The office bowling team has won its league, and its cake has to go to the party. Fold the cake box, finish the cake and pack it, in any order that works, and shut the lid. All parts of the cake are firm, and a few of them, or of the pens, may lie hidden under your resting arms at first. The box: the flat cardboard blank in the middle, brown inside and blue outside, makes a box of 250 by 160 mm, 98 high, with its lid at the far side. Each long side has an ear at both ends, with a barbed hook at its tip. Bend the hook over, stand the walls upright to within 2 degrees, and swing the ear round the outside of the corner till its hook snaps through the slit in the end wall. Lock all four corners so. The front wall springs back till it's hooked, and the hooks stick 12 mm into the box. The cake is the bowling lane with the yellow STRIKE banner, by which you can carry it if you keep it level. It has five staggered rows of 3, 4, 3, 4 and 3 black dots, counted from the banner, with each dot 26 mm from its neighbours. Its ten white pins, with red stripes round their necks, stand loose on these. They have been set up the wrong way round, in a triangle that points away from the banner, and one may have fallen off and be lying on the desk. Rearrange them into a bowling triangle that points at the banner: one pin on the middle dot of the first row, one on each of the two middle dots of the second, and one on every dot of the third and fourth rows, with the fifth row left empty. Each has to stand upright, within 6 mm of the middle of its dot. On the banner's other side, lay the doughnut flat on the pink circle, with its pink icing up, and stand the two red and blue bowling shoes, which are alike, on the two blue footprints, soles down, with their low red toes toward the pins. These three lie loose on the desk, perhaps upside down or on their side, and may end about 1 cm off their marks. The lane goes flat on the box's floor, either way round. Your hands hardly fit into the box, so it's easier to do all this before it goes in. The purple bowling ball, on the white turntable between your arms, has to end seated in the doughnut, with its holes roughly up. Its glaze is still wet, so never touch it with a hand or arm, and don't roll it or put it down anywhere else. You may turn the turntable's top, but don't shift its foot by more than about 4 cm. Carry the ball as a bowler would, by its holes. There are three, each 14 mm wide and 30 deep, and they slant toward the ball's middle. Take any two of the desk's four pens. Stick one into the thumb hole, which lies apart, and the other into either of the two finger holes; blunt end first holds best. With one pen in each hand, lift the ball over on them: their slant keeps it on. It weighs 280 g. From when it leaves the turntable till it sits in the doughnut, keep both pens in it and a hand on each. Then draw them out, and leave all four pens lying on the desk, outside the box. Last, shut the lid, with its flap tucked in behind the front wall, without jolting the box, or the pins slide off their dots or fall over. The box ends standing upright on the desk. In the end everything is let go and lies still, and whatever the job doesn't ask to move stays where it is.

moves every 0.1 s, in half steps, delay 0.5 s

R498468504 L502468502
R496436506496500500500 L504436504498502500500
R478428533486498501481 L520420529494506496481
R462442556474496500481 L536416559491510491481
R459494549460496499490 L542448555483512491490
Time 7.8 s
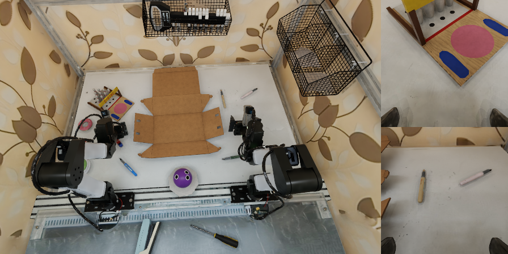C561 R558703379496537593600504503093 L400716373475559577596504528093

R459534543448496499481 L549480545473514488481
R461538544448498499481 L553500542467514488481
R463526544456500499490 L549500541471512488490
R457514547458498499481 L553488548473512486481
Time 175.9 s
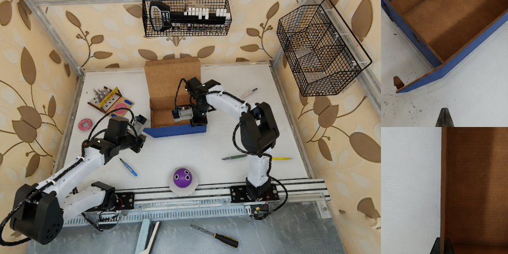C561 R499702366474596493489505599003 L446701350540576551582495443000

L489494511504496506500
L489492511504496504500
L489492511504496504500
L489492511504496504500
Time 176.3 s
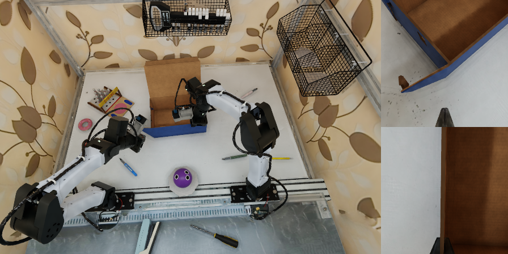C561 R499702366474596493489505599003 L445702350538577552582497444000

L491492511504496504500
L491492511504496504500
L491492511504496504500
L491492511504496504500
L493492512504496504500
L493492510504496504500
L493494510504496504500
L495494508
L498494506
L498494506
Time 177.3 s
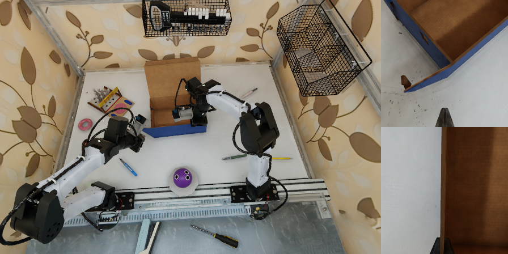C561 R499702366474596493489505599003 L444702351538577552583497444000

L498494506
L498494506
L500494506
L500494506
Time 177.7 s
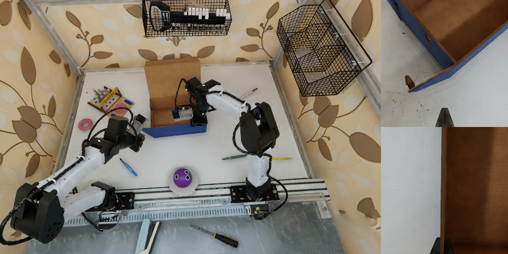C561 R499702366474596493489505599003 L444702351536577553583499445000

L498494506
L498494506
L500494506
L501492518
L500492534
L499492540
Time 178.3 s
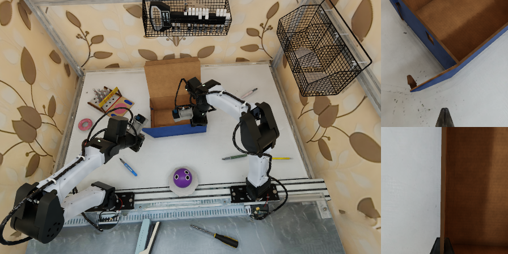C561 R499702366474596493489505599003 L443702351535577553584499445000

L499492540
L504492532
L508492531
L510492531504504496500
L512490533504504496500
L514488533504502496500
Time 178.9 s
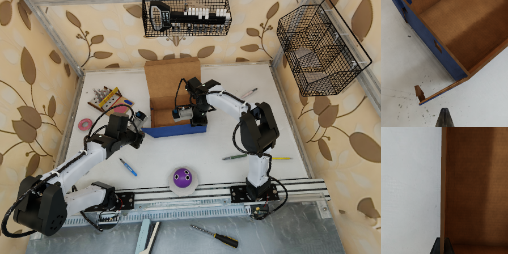C561 R499702366474596493489505599003 L443702355534578553584500446000

L516488531506502496500
L516486527506502496500
L519486523506502496500
L520486525506500496500
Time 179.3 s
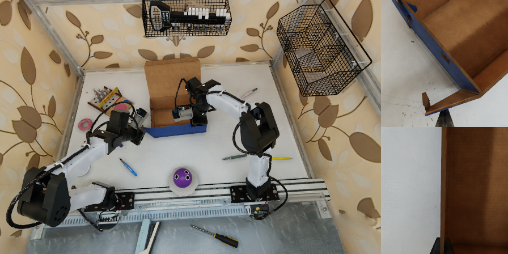C561 R499702366474596493489505599003 L443702359534578552584500446000

L522486526506500496500
L519484521506500496500
L515484517506500496500
L511484515506500496500
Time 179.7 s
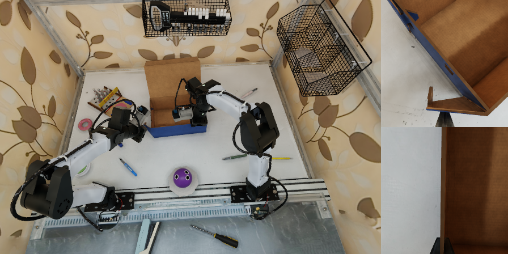C561 R499702366474596493489505599003 L444703362534579552584500446000

L511484515506500496500
L511484515506500496500
L511484515506500496500
L511484513506500496500
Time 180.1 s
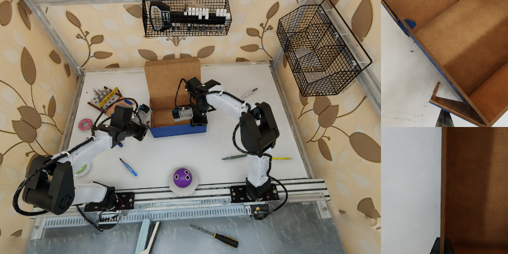C561 R499702366474596493489505599003 L445703364534579552584500445000

L511486513506498496500
L507488511506498496500
L507490509504500496500
L507490509504500496500
L505490508504500496500
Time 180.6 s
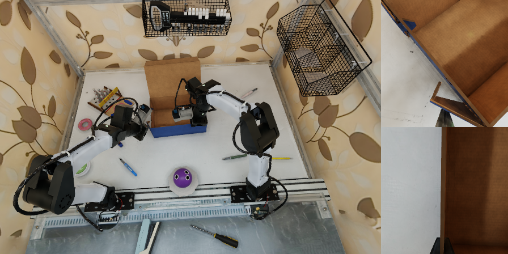C561 R499702366474596493489505599003 L446703364534579552584500445000

L505490508504500496500
L507490509504500496500
L505490508504500496500
L505490508504500496500
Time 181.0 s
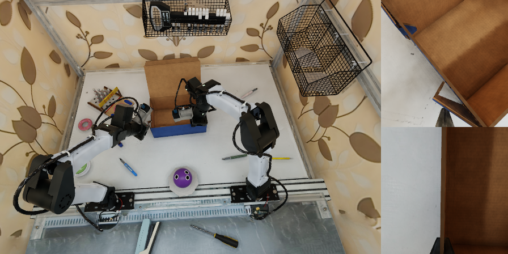C561 R499702366474596493489505599003 L446702364534578552584500445000

L505490508504500496500
L507490509504500496500
L505490508504500496500
L505490508504500496500
L506492506
L504496502
L504496502
L504496502
L504496502
L504496502
L504496502
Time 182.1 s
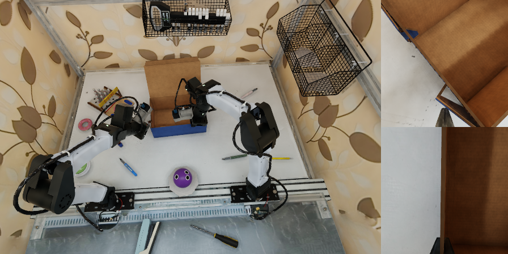C561 R499702366474596493489505599003 L446702365534577553584501446000

L504496502
L504496502
L504498500
hold
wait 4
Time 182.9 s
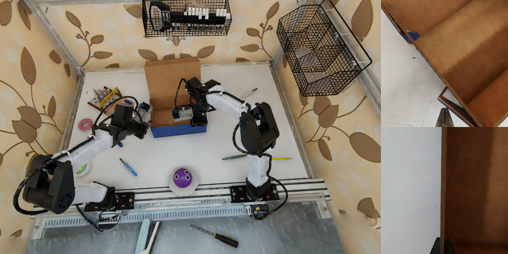C561 R499702366474596493489505599003 L447701366534577554584500446000

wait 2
R496500500 L508498501
R494500498 L514496501
R490500499 L518496503
R488500499 L518498503
R486500497 L518498503
R480500497 L520498501
R474500496 L522498501
R472500496 L526498500
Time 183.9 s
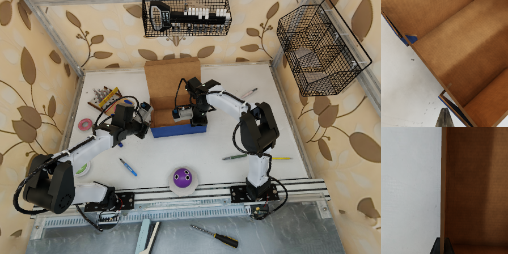C561 R499702366474596493489505599003 L447701366535576554584500446000

R472498496 L524498500
R472500494 L524496498500506496500
R472500494 L524496496498508494500
R472500494 L524496496498508494500
